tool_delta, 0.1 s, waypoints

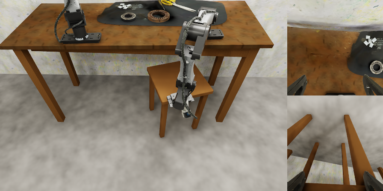R 181 854 697, -4 96 28, -96 4 -26, 93. L -379 227 1146, 1 89 46, 100 -3 4, 93. Camera 539, -2 75 67, 100 2 0

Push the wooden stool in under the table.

R462505505508492517499 L500500500500500500501
